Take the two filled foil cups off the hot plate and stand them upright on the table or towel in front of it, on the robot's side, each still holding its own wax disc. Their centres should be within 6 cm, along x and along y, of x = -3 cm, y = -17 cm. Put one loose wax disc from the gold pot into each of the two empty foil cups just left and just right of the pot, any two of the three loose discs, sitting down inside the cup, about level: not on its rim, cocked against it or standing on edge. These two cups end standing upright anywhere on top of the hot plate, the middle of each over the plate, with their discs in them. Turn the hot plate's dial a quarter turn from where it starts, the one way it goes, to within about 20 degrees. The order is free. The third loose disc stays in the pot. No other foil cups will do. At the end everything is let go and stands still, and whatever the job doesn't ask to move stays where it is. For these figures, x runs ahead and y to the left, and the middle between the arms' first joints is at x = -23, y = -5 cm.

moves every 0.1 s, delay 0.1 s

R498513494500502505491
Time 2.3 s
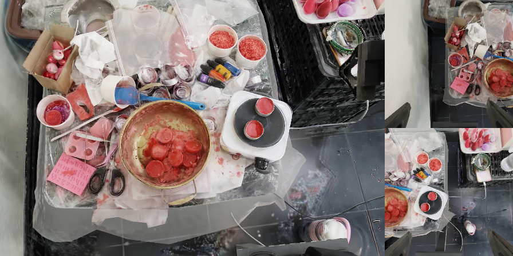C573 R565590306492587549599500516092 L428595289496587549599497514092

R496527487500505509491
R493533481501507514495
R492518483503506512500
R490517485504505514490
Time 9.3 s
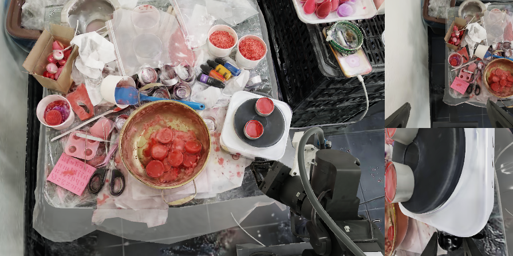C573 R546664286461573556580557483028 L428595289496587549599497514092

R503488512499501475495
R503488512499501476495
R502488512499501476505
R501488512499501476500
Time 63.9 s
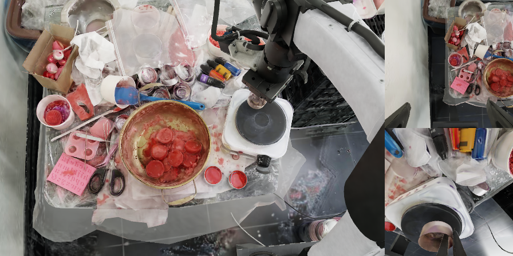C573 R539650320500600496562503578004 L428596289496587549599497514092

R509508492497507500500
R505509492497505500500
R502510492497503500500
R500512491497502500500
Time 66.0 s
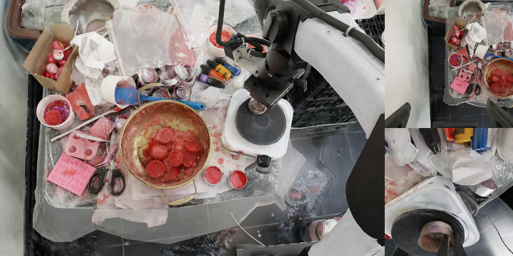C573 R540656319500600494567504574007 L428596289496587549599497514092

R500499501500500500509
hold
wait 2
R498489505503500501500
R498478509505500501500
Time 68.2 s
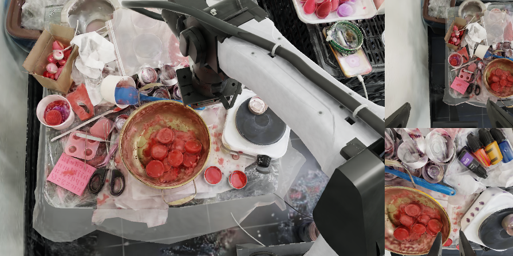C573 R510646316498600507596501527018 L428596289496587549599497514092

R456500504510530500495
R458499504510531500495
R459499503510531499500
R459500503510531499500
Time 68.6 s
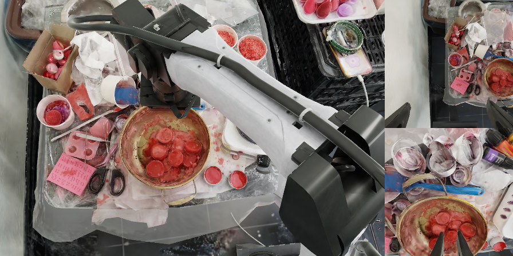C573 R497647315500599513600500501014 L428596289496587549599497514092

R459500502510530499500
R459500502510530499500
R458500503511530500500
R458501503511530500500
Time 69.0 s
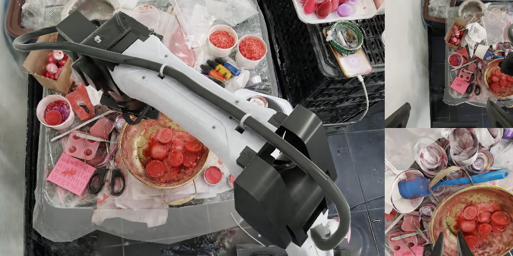C573 R486648313504599516597499477014 L428596289496587549599497514092

R473500504510523500500
R476503505510521500500
R478503506509520500500
R477504506509518500500
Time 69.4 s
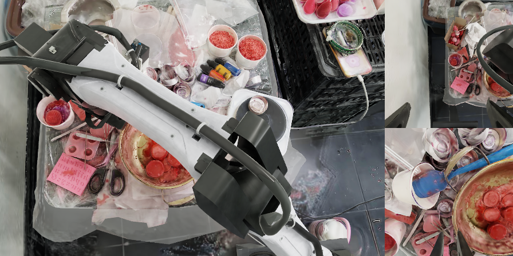C573 R475649311509598519588501453014 L428596289496587549599497514092

R486511505507512499500
R495512506506507498500
R500511508506504498500
R502512508505502497500
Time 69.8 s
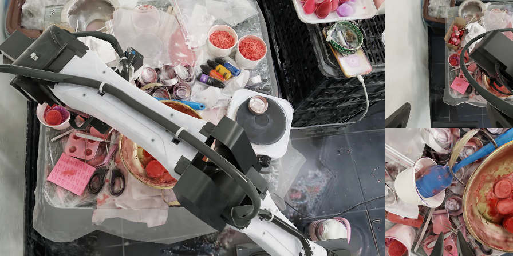C573 R472651310511597520582502442014 L428596289496587549599497514092

R505513506504502496500
R505512507504501496500
R505513507503501496500
R505512507503501496500
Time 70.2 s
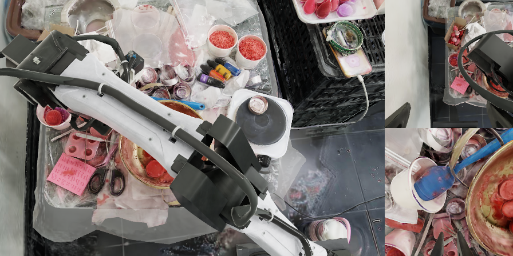C573 R472654310512597520581502441014 L428596289496587549599497514092

R505511507503501496500
R505511506503500496500
R505510506503500496500
R504508506503500496500
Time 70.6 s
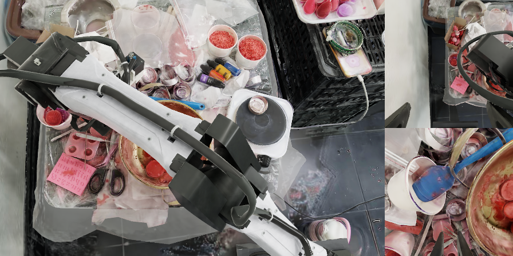C573 R472655310512597520581502441014 L428596289496587549599497514092

R504507506504500496500
R504506506504500496500
R503505506503500497500
R503504504
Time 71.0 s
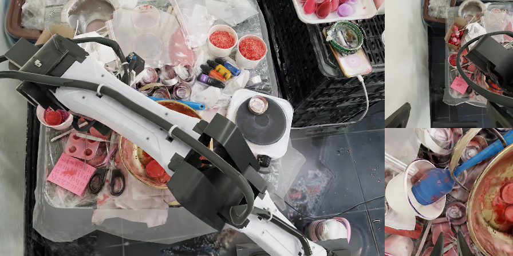C573 R472656311514597521581502441014 L428596289496587549599497514092

R501502502
hold
hold
hold
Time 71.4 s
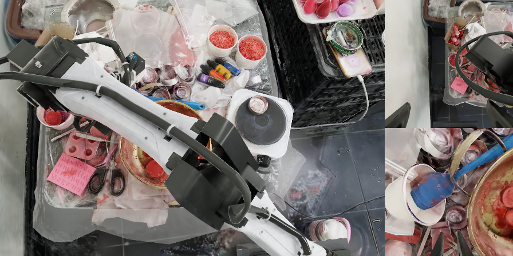C573 R473657312516596523581501441014 L428596289496587549599497514092

hold
R501510500
R502517501499501500500
R504518499
R502514500
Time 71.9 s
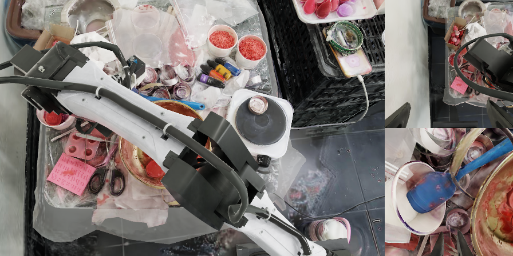C573 R473660312516596523581501441014 L428596289496587549599497514092

R502514500
R502514500
R502512500
R502511500
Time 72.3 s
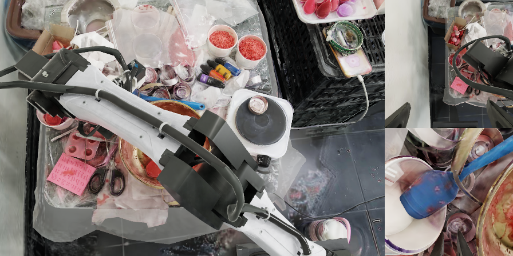C573 R473664312516596523581501441014 L428596289496587549599497514092

R501510500
R502508500
R500505500
R498502500500500500500
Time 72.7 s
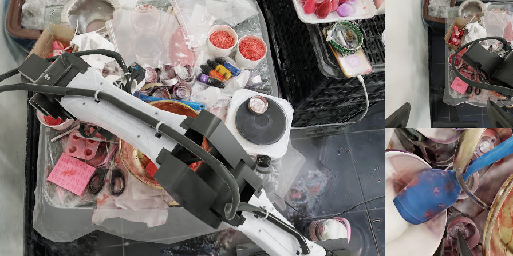C573 R472667312516596523581501441014 L428596289496587549599497514092

R497500501
R497498501
R497497501
R497497502
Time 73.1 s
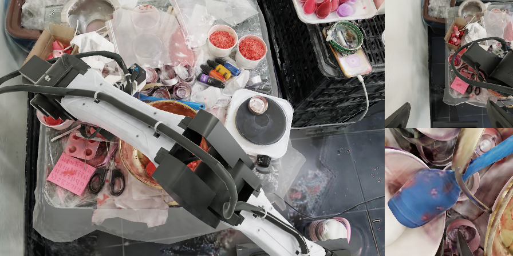C573 R473668312517596523581500441014 L428596289496587549599497514092

R497497502
R497497501
R497497502
R497497501
R498497501
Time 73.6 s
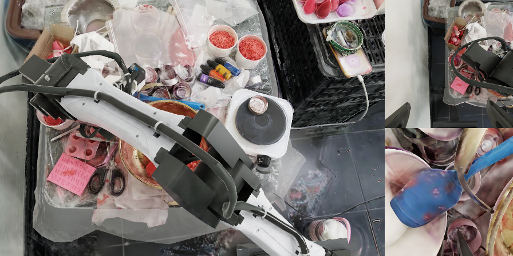C573 R472668312516596523581501441014 L428596289496587549599497514092

R499498500
R499499500
hold
hold
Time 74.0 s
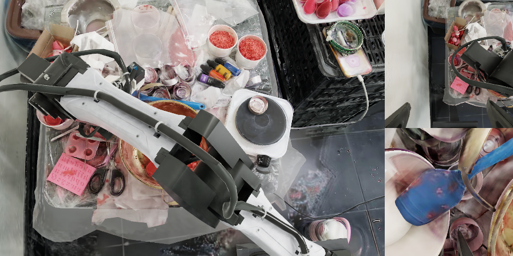C573 R472667313515596524580502441014 L428596289496587549599497514092

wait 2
R502502499
R503503498
R503503498499500500495
R504503497499500500495
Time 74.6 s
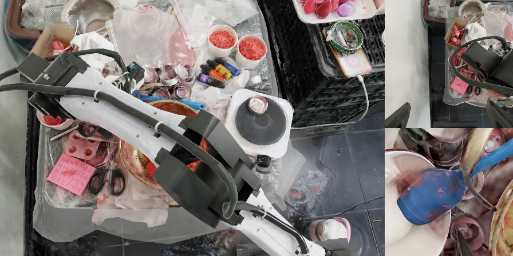C573 R472667313515596524580502441012 L428596289496587549599497514092

R503502497499500500495
R503502497499499499495
R503501497499499500495
R503501497
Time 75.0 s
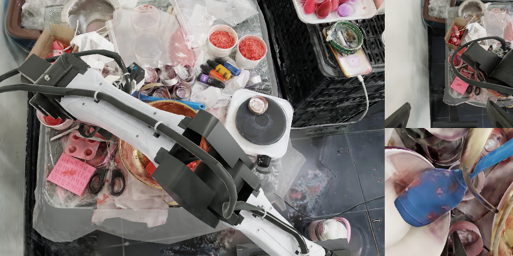C573 R472668313515596524580502441004 L428596289496587549599497514092

R503501497
R503500497
R503501497499500499507
R502501497
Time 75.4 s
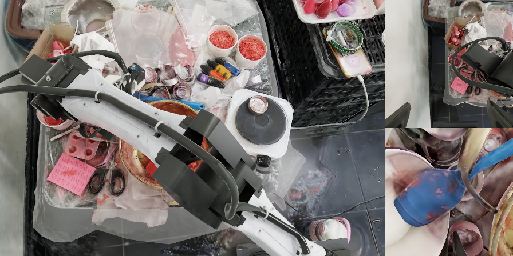C573 R472668312515596524580503441004 L428596289496587549599497514092

R501500498
hold
hold
hold
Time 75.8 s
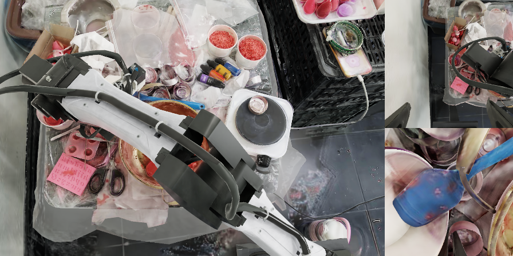C573 R472668312515596524580502441004 L428596289496587549599497514092

hold
hold
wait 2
R499497502
R497494504
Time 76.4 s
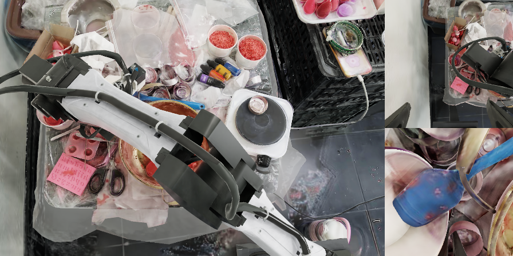C573 R472668312515596524580502441004 L428596289496587549599497514092

R493490507
R488487511502500504500
R487487509503500504500
R486487507503500503500
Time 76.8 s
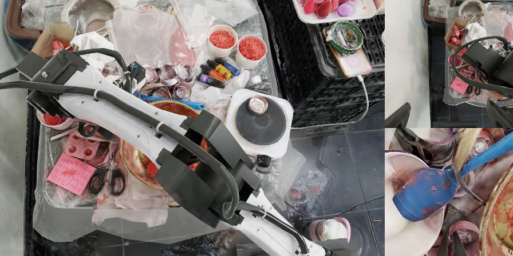C573 R472665311517596521580499441004 L428596289496587549599497514092

R486487505503500502500
R487486505503500502500
R487483504503500503500
R487480503503500503500
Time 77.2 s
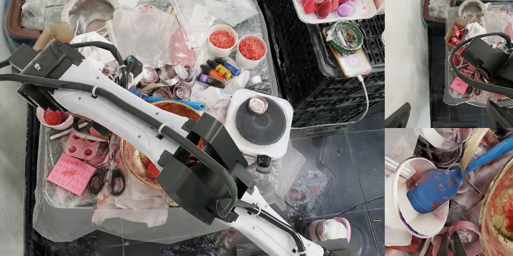C573 R471660312517596521580499441004 L428596289496587549599497514092

R489475502503500503500
R492472502504500503500
R500463504504501504500
R509455506504502504500
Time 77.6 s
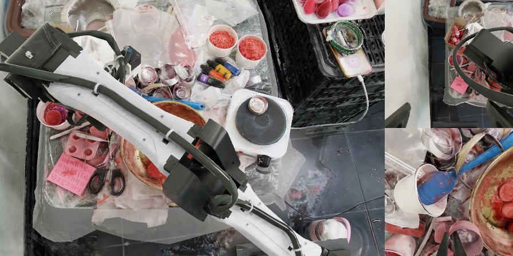C573 R472652312517596520580498441004 L428596289496587549599497514092

R524460504504502503500
R534460502504501504500
R538466505505501506500
R528475505505500505500
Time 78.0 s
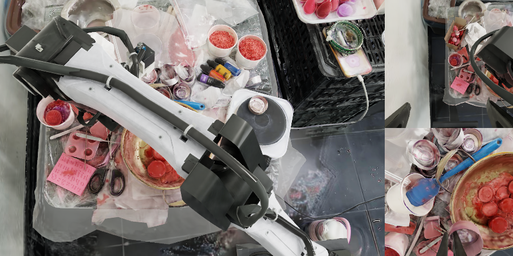C573 R478647310519596519580496440004 L428596289496587549599497514092

R528483503504499503500
R530488502504498503500
R537488502504498503500
R539483505505499504500
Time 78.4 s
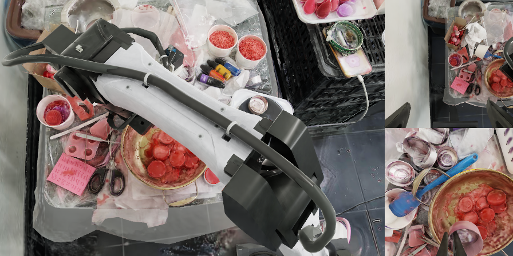C573 R492646308519596519579496439004 L428596289496587549599497514092

R539482505505498504500
R537484504505498504500
R538487503505498503500
R538487503505498503500
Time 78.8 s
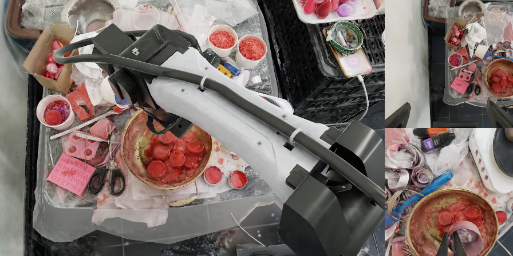C573 R507645306518596519579497438004 L428596289496587549599497514092

R538487504504498503500
R538488505505497503500
R538489505505497503500
R538490503504497502500
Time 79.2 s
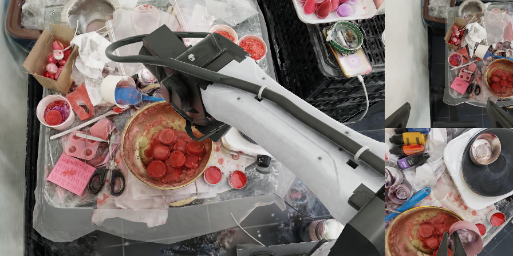C573 R520645305518597519578498438004 L428596289496587549599497514092

R538489504504497502500
R538490504505497502500
R536490504505496502500
R523490506505496502500
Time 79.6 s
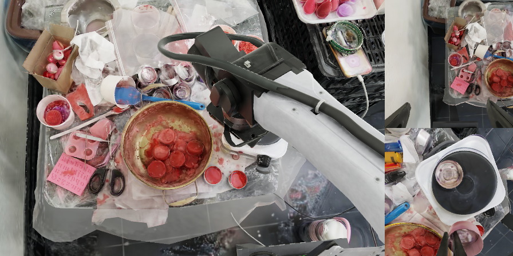C573 R536645302518597519578498437004 L428596289496587549599497514092

R513499508504496502500
R508507510504496502500
R509511509503498501500
R508508509504498501500
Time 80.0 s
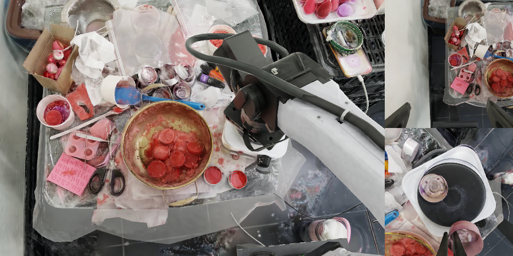C573 R542647302516597520579499438004 L428596289496587549599497514092

R505505509504498501500
R504502509504498501500
R503499510504499501500
R500499510504499501500
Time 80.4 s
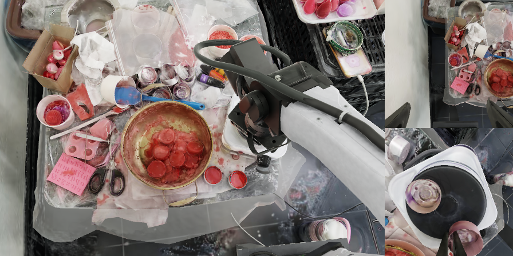C573 R544652302516597519579499439004 L428596289496587549599497514092

R498500510504499501500
R497502510504498501500
R496503509503498501500
R496502508503498501500
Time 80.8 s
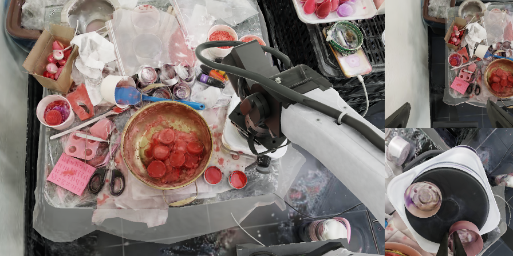C573 R544653303516597520580500440004 L428596289496587549599497514092

R497500508503499501500
R497499508
R497498509
R497497509
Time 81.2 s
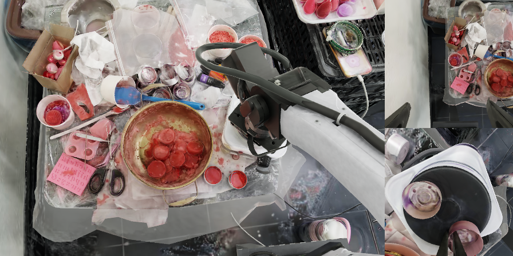C573 R544654302515597521580500440004 L428596289496587549599497514092

R497497509
R498498507
R498498506
R499498505
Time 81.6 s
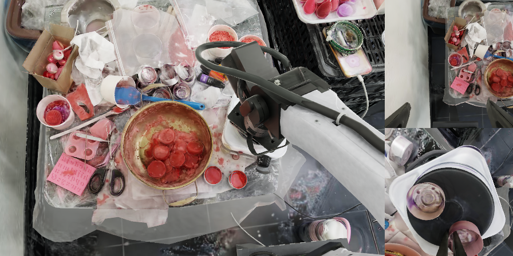C573 R544654303515596522580501441004 L428596289496587549599497514092

R499498504
R499498504
R499498504
R500498503
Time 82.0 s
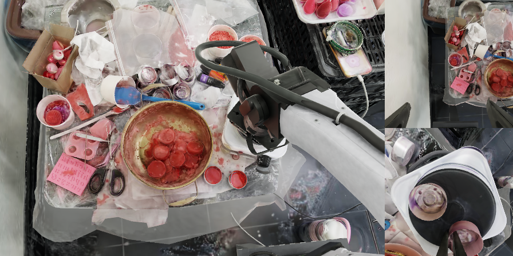C573 R544654304514596522581502441004 L428596289496587549599497514092

R500498502
R500498501
R500498501
R500498501
R500498501
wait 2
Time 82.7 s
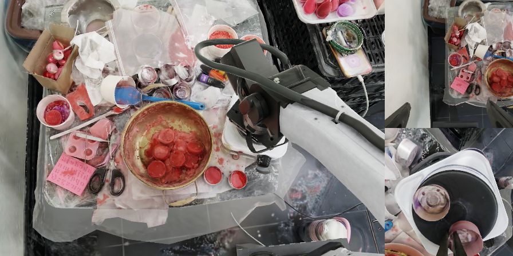C573 R543653305514596523581502441004 L428596289496587549599497514092

hold
hold
R501500500500500499515
R501500500500500499515
R501500499500500500509
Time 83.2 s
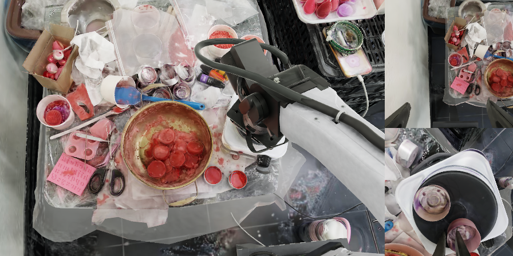C573 R543653305514596523581502441010 L428596289496587549599497514092

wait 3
R498490503502500501500
R497480507504500502500
R496470507505500502500
R497465505504500502500
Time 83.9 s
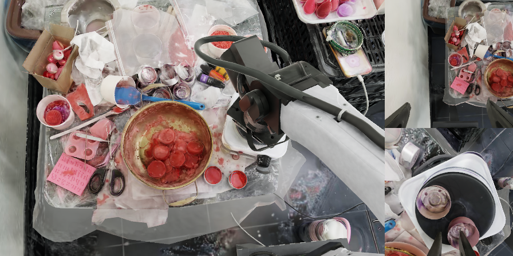C573 R543651305515596523581502441018 L428596289496587549599497514092

R485473497502497503500
R471483491500494504500
R464492486497493504500
R459497483496494505509
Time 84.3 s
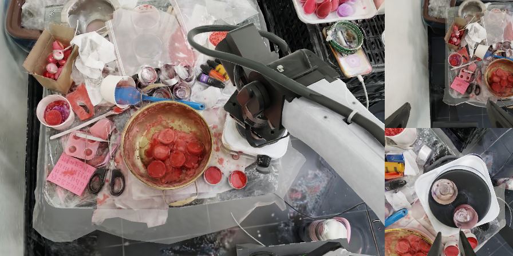C573 R539644305513596524583502444018 L428596289496587549599497514092

R457503483496496506509
R455509479494496505505
R467508484495498505500
R467507484495498505505
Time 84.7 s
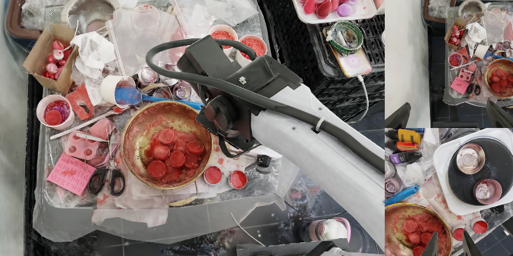C573 R526644300509597522587503451027 L428596289496587549599497514092

R464506482494498505505
R456508478493496505500
R467507482494498505500
R467507482494498505505
